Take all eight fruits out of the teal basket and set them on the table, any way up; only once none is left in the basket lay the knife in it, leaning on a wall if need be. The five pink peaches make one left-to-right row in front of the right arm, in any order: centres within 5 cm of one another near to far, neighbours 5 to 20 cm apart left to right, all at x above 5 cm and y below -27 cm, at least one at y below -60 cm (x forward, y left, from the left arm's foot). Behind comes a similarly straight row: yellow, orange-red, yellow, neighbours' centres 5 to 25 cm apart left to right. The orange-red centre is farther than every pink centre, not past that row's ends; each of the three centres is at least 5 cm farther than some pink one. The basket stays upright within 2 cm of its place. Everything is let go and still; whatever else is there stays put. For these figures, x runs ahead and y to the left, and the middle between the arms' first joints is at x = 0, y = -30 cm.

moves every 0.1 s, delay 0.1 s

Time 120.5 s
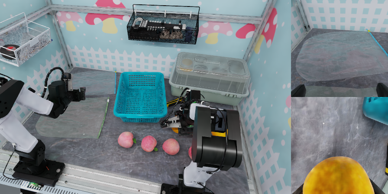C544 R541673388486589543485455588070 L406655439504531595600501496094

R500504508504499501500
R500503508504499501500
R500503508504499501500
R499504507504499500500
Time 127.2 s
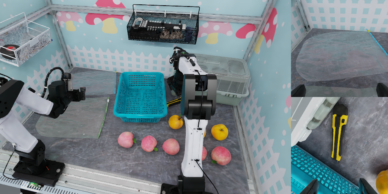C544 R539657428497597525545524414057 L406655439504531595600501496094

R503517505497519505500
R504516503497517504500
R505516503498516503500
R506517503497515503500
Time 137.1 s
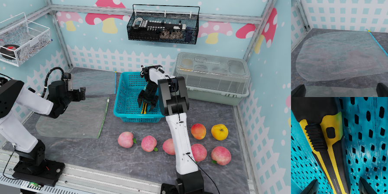C544 R499680422476597495593521469056 L406655439504531595600501496094

R495499503502498501500
R496499502
R497499501
R498499501
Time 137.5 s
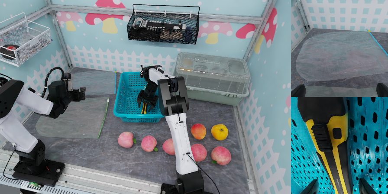C544 R498680423476597496593522471056 L406655439504531595600501496094

hold
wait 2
R500478501
R500457501
R501437499503500501500
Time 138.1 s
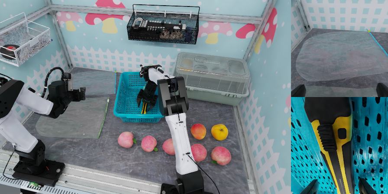C544 R497676424475597497593523472056 L406655439504531595600501496094

R502428494504500502500
R507427479504500502537
R510418473507500503537
R509431477507500503520
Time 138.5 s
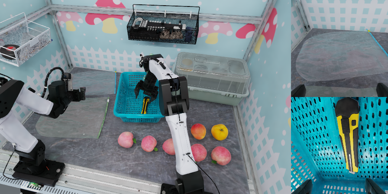C544 R497660423474596501593526473092 L406655439504531595600501496094

R512437471506500502500
R515448463503500501500
R513467468
R510474479
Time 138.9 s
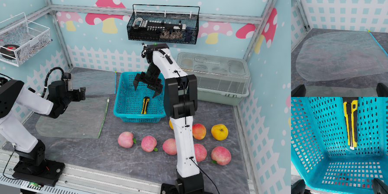C544 R499644414472596504593528475092 L406655439504531595600501496094

R506483492
R506490495
R506491495
R506491495
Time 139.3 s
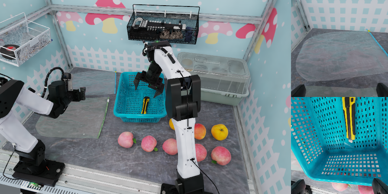C544 R499642413472596505593529476092 L406655439504531595600501496094

R505491496
R504491497
R502493499
R501496499
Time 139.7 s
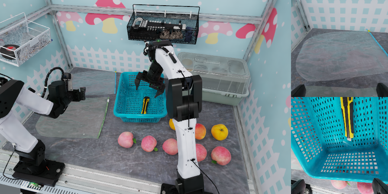C544 R501640412472596506592529475092 L406655439504531595600501496094

hold
R500502500
hold
hold
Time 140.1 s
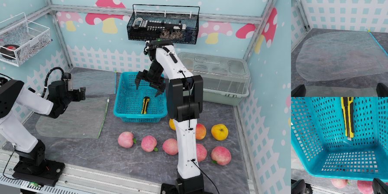C544 R501639411471596506592529475092 L406655439504531595600501496094

hold
hold
hold
hold
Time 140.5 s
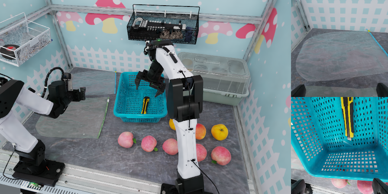C544 R501639411471596506592529475092 L406655439504531595600501496094

hold
hold
hold
hold
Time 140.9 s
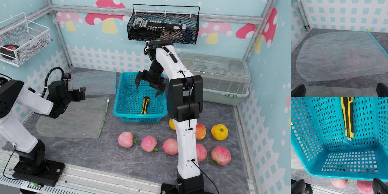C544 R501639411471596506592529475092 L406655439504531595600501496094

hold
hold
hold
hold
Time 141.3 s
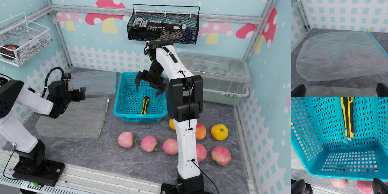C544 R501639411471596506592529475092 L406655439504531595600501496094

done
